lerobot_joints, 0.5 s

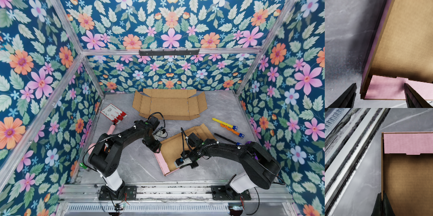R joints 41 89 40 -26 -41 -69, 128 -47 35, -31 60 -74, 89 45 -1, 3. L joints -32 98 63 -52 15 11, 238 112 44, -11 -24 -97, -67 -70 25, 70. Camera -107 50 910, 61 1 -79, 0 -100 -2
{"right_j1.pos": 41.0, "right_j2.pos": 88.6, "right_j3.pos": 40.0, "right_j4.pos": -25.9, "right_j5.pos": -40.6, "right_j6.pos": -69.2, "right_grip.pos": 4, "left_j1.pos": -31.8, "left_j2.pos": 98.1, "left_j3.pos": 63.1, "left_j4.pos": -51.6, "left_j5.pos": 15.0, "left_j6.pos": 11.3, "left_grip.pos": 73}

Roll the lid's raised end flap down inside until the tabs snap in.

{"right_j1.pos": 41.1, "right_j2.pos": 89.1, "right_j3.pos": 39.6, "right_j4.pos": -26.4, "right_j5.pos": -38.5, "right_j6.pos": -70.3, "right_grip.pos": 0, "left_j1.pos": -32.4, "left_j2.pos": 95.3, "left_j3.pos": 61.7, "left_j4.pos": -52.7, "left_j5.pos": 8.1, "left_j6.pos": -12.9, "left_grip.pos": 74}
